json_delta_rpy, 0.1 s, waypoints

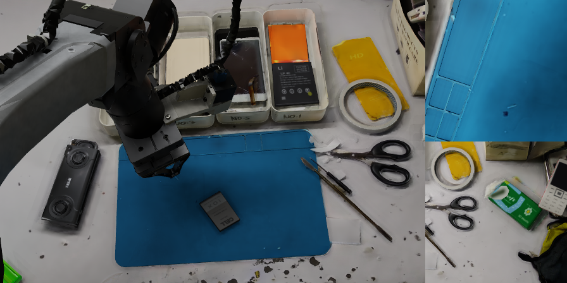R 272 -277 322, 48 0 -87, 0 -100 0, 93. L 325 102 79, 6 -14 -99, -91 -41 1, 69. Camera -4 5 704, 48 4 -88, 1 -100 -4

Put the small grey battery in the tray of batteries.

{"right": {"position": {"x": -0.1, "y": 0.1, "z": 0.1}}, "left": {"position": {"x": -43.9, "y": -26.6, "z": -4.0}, "rotation": {"roll": -3.4, "pitch": -1.8, "yaw": 4.5}, "grip": 0.73}}
